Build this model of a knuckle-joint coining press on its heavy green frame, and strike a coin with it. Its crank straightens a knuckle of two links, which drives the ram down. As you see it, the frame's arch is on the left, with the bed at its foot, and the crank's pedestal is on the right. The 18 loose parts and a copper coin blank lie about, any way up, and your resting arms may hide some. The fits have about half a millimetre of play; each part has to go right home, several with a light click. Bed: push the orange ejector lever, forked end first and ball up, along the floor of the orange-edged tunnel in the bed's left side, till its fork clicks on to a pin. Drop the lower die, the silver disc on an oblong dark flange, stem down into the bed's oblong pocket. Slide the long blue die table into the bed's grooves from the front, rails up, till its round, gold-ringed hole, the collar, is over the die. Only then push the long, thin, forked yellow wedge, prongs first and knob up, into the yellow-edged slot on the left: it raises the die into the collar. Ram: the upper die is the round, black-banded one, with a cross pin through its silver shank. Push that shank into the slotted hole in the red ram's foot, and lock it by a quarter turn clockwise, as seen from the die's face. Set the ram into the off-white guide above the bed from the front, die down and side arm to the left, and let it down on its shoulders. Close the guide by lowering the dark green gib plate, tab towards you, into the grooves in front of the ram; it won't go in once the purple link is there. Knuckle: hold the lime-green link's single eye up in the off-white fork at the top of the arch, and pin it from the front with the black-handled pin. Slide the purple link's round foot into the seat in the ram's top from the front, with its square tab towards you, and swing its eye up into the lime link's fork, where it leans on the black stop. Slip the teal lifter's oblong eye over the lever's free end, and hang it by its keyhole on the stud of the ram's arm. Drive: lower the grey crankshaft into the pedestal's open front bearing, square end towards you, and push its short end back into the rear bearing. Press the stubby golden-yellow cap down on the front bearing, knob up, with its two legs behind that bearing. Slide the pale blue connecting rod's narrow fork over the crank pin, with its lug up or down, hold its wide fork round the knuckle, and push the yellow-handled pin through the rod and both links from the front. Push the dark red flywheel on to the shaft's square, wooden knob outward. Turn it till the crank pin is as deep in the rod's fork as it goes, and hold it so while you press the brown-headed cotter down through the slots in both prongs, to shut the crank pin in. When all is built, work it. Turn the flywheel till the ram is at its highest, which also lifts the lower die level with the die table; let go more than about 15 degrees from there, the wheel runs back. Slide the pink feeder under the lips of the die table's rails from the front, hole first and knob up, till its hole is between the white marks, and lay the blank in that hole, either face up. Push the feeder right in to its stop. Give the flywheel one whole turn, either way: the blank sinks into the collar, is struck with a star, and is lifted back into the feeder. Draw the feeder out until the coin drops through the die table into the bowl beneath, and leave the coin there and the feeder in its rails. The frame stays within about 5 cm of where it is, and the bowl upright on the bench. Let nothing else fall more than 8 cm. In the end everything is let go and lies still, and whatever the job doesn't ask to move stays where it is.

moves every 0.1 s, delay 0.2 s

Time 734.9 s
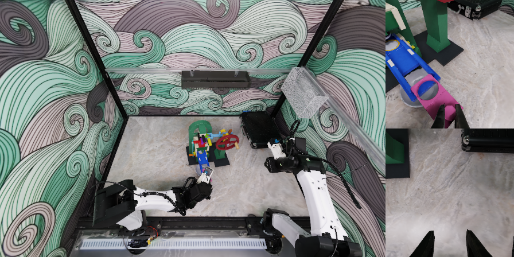C550 R596676341492588547599501514039 L522698331549550571582499443013

L499500507
L499500507
L500500507
L500500506
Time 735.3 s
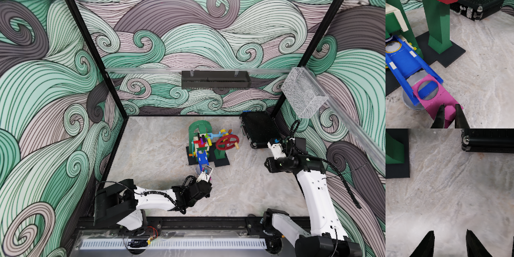C550 R596676341492588547599501514039 L522698333549549572583499444013

L500500506501501501500
L500500506
L500500506
L500500504
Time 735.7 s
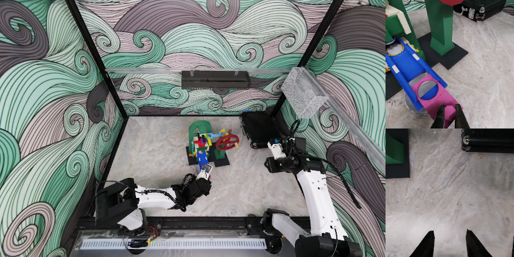C550 R596676341492588547599501514039 L521698335549549572583500444013

L501500501
hold
hold
hold
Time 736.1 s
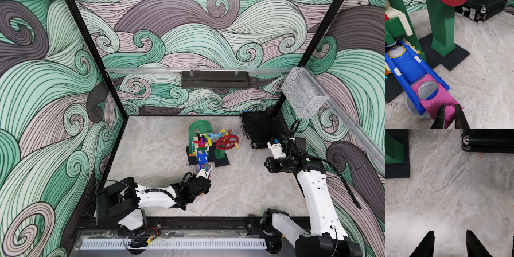C550 R596676341492588547599501514039 L521698336549549572583501444013

L501500502
L500500505
L500500507
L499500509
L499500508501500500500
L499500508
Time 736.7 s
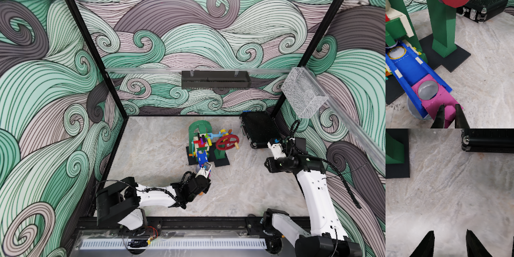C550 R596676341492588547599501514039 L521698338549549572582500443013

L499500508
L499499509
L499499507
L500500504
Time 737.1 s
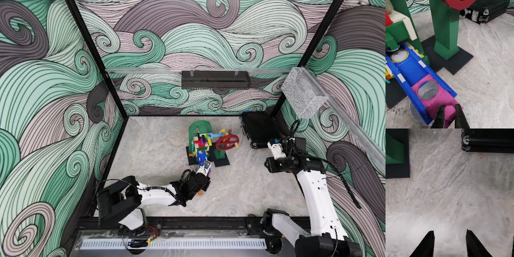C550 R596676341492588547599501514039 L520698341550548572582501443013

L500500502
hold
hold
hold
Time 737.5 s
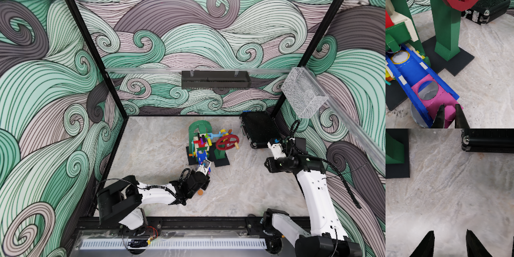C550 R596676341492588547599501514039 L520698341550548572582501443013

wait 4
L500500505
L499499510
L498499513
L498499512
L499500507
L499500507500501500500
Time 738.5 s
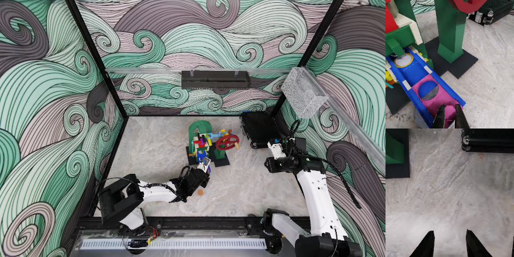C550 R596676341492588547599501514039 L520698345549548573583500444013

L499499507
L499499507
L500499507
L500499507
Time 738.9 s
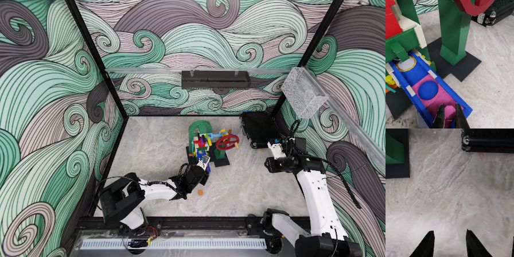C550 R596676341492588547599501514039 L519698348549548572583500444013

L499499508
L500499504
hold
hold
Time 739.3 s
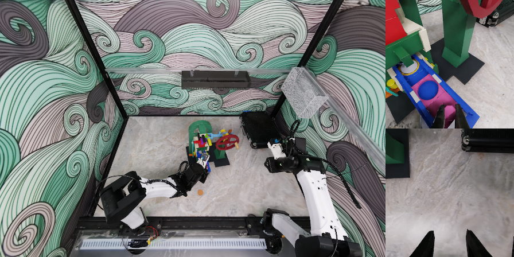C550 R596676341492588547599501514039 L518698350549549572583500444013

hold
L501499500499501499520
L501499500499501499520
L501499499500501499513
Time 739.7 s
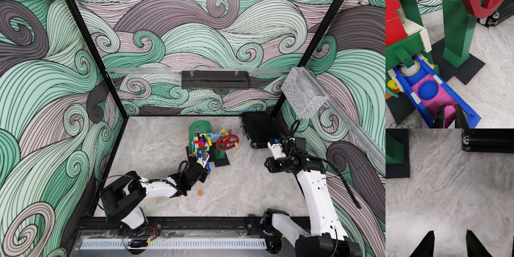C550 R596676341492588547599501514039 L518698350549549572583500444020

L502499498
L502499499
L501499499
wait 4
R494492495498495499518 L500498498
R488484490497489498518 L499497495
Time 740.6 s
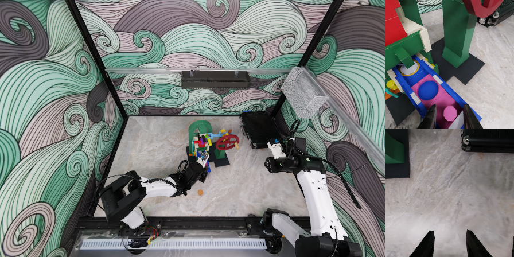C550 R596676341492588547599501514039 L518698351550549572582500443033

R481485488495483496510 L497496493
R475492487494477495500 L494494491
R473504486492475494500 L491492488
R474508486492474494500 L489492487
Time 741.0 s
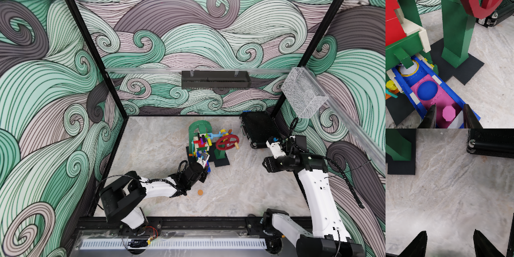C550 R591672340489589544596499527057 L519697350551548572582499442033

R475508488493474493500 L486493486
R476507490495473493500 L485495485498498502500
R477507492496473493500 L473493487497496503500
R479507492497473492500 L462490489495495503500
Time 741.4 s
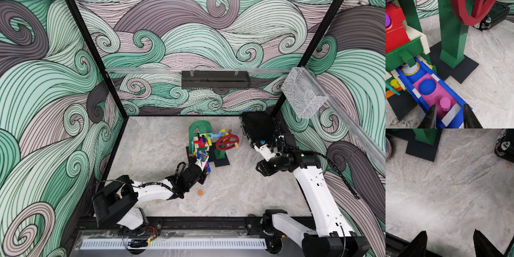C550 R582675337483593533586497552057 L517693346552546571581499441033

R481506493497476493500 L452494498493493504500
R484506494498478493500 L449500507491492506500
R487505495498480494500 L449510511489493508500
R487505496499481494500 L451515506487494509500
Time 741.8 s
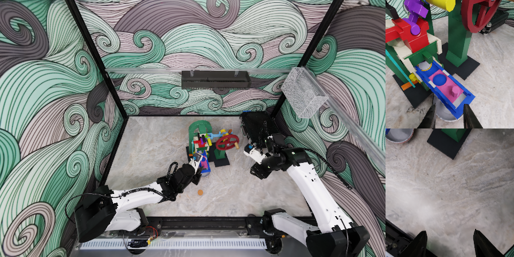C550 R575677335481595526570494571057 L506686346549546574584498446033

R486505496499481494500 L453511501488495509500
R485505496499481495500 L455507499489495508500
R485505497499481495500 L454504497489495508500
R485505498500481495500 L454501496489494507500
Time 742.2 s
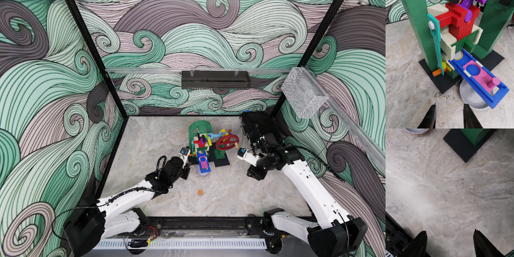C550 R570679334480596521555493583057 L491688349539556573589498454033

R485504499500481495500 L455498495489494506500
R484504500501481495500 L455497492489493506500
R483504500501481495500 L455498489489493505500
R483504501501481496500 L456498487489493505500
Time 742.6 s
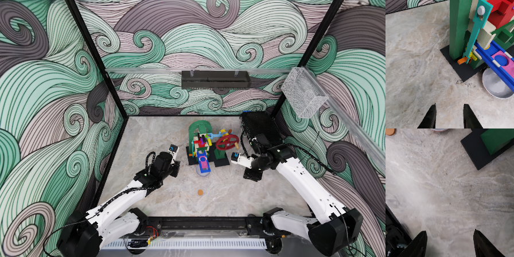C550 R565682333481597515538493592057 L476688350529564571593499463033

R483504501502481496500 L455496486488493504500
R482504501502481496500 L456495485487493505500
R481504500502481496500 L458494484487494504500
R481505500501481495500 L459492484486495505500
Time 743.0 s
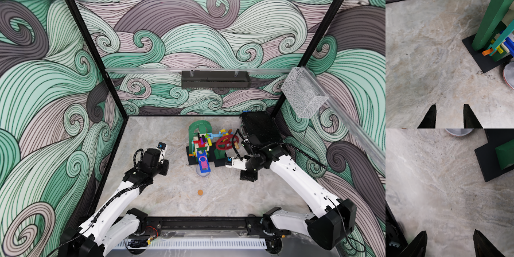C550 R560684332482598512520492598057 L461686349518571568597500474033

R480506500502481495500 L459491484485496505500
R481506500502481495500 L462491485485497505500
R478508499502479495500 L464492481484498504500
R475509499502477494500 L465492476483499503500
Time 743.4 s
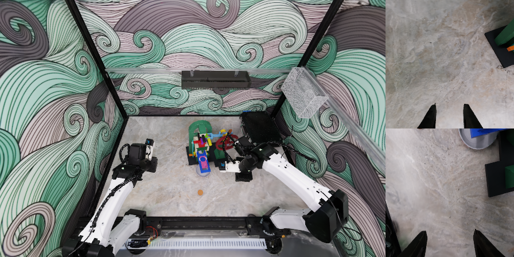C550 R553687331484598509501491600057 L446681349509578562599502484033

R480506500501482496500 L477494477486501501500
R479507499501481496500 L485495474488501499500
R476508498502479495500 L490497470488501497500
R469511494502474494500 L494497474490500497500
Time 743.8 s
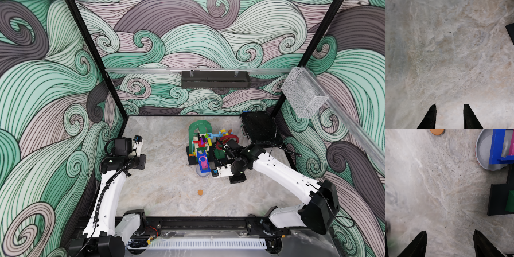C550 R546690330487599506482492598057 L436678345504584554599504488033

R466513493501473493500 L498497481493500498500
R467512493501473494500 L504500487495502498500
R467511493501473494500 L505501489496502498500
R467511491501473494500 L504500492497501498500
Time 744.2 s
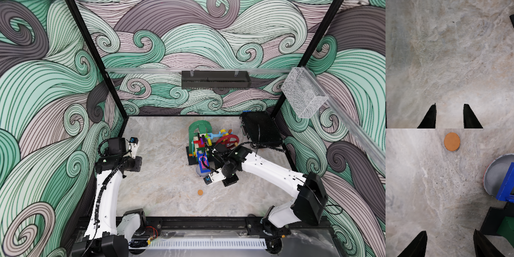C550 R535695328491600503456493590057 L433677341504587549599502489033

R466512490501472494500 L504499492498501498500
R466514489500472494500 L503498494
R468515489500473494500 L502498496
R479511492499481495500 L501498498
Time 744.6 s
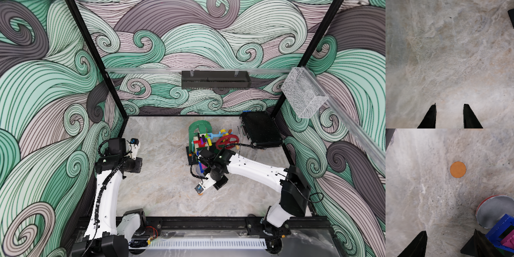C550 R523699325494600502433495574057 L434678339506588547599500487033

R484512492499484496500
R487512493499486496500
R486514492499486496500
R489513493499488497500
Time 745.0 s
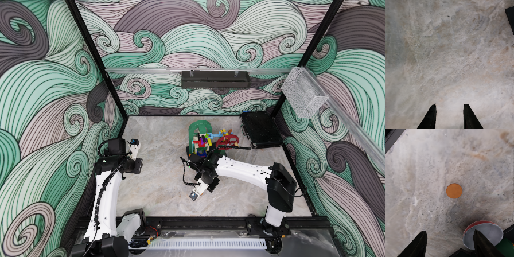C550 R516703323497600501421497562057 L434677339507588547599499487033

R494512494500492497500
R497510496500494498500
R498512496499495497500
R500514495499495496500
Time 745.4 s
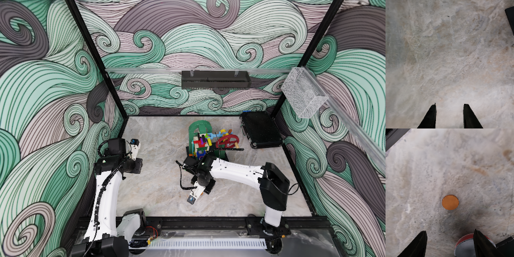C550 R512706321497600501416497555057 L434677339507588547599500487033

R502516494499496495500
R502515494499496496500
R504515494498496496500
R506513494498497495500
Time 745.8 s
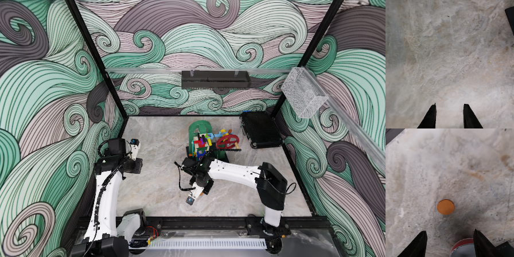C550 R510708321496600501415496553057 L434677339507588547599500487033

R507511494498497495500
R508509494498498495500
R508508494498498495500
R508508493498498495500
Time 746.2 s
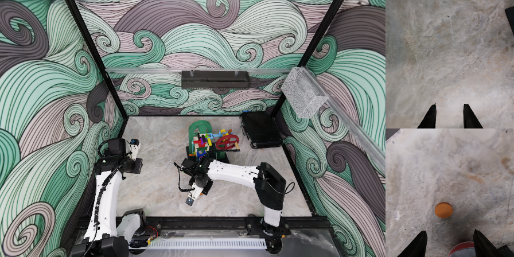C550 R510709321496600501415496552057 L434677339507588547599500487033

R508508493498498495500
R508508494498498495500
R507505496498499496500
R505502498499499497500
R504500498
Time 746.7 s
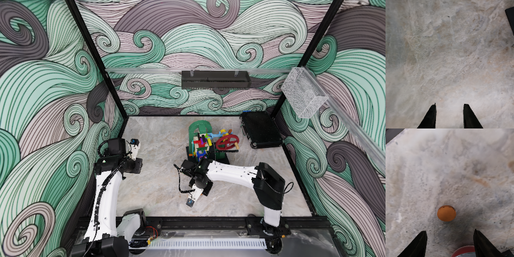C550 R511711320499600500414499550057 L434677339507588547599500487033

R502500499
hold
hold
hold
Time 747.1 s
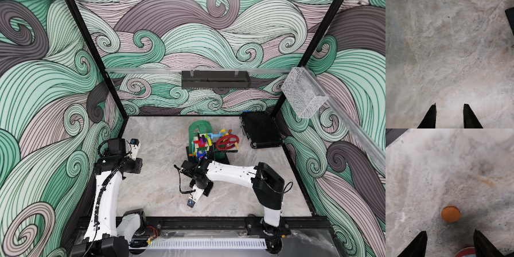C550 R512711320500600499413500550057 L434677339506588547599500487033

R500506502
R500512504500501500500
R499517504
R497517506
R495513507501502503500
R494510508501502504500
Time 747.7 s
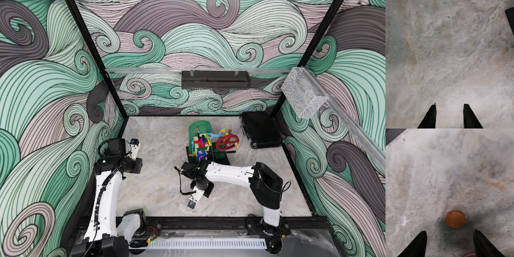C550 R513716319503600498413504550057 L434677339506588547599500487033

R493508507501501504500
R494507506501501503500
R494507505501501503500
R495507504500501503500
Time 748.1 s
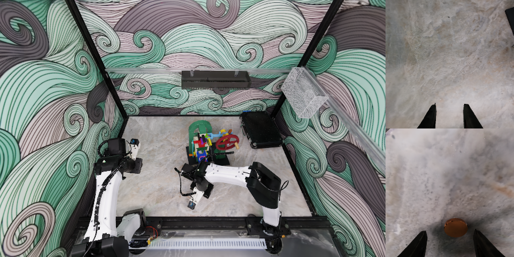C550 R513718319502600498413503550057 L434677339506588547599500487033

R495506504500501503500
R495505504
R495503504
R496502504
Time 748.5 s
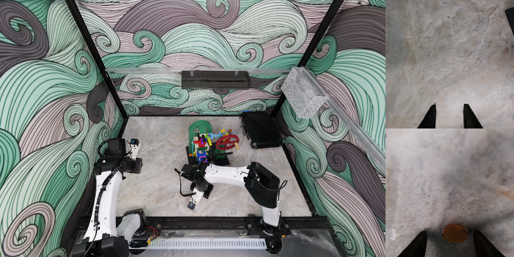C550 R513720320502600498413503550057 L434677339506588547599500487033

R496501504
R496501504
R496501504
R496501503
R498501501
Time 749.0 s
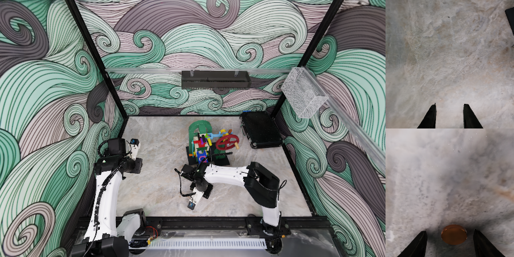C550 R512720320501600499413501550057 L434677339506588547599500487033

hold
hold
hold
R500501499500500500460
R500501499500500500460
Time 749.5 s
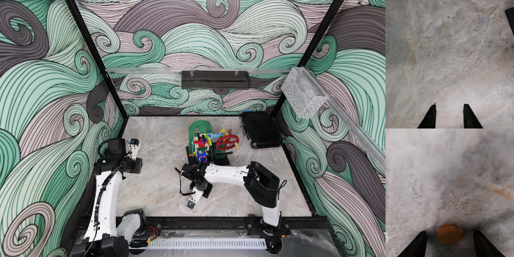C550 R512720321500600499414500550057 L434677339506588547599500487033

R501501499500500499461
R502501499500500499472
R502501499500500499472
R502501499500500499472
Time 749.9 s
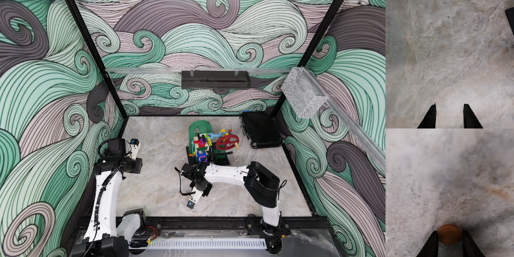C550 R511720321499600499414500550029 L434677339506588547599500487033

R501501499
hold
hold
R502501499
hold
hold
hold
R502501500
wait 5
R501499500
R502497500
R502492500
R502488500
R502472500500503500490
R503456500500506500490
R502450503502514503490
R498448508505520507490
R499452512506525509490
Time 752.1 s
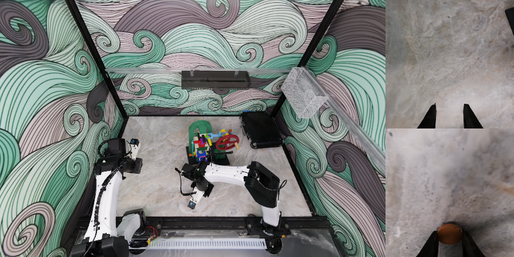C550 R514717319504600496415505553029 L434677339506588547599500487033

R498457516506528510490
R495458520506529511490
R493455522506530512490
R492449523506529513490
